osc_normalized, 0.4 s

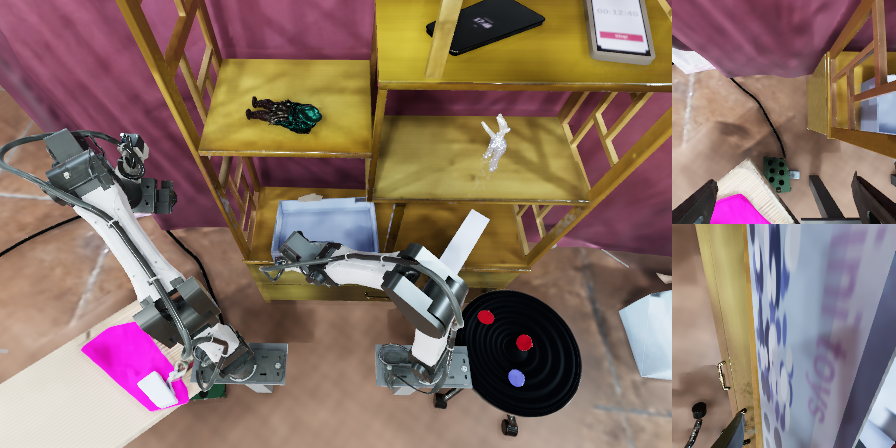R 269 32 41, 56 1 -83, 83 3 56, 55. L 275 381 312, 49 -1 -87, -1 -100 0, 92. Camera -163 -16 983, 49 1 -87, 2 -100 -1

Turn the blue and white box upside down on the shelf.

[-0.177, -0.001, 0.002, 0.003, -0.003, 0.000, -0.20, 0.000, 0.000, 0.000, 0.000, 0.000, 0.000, -1.00]
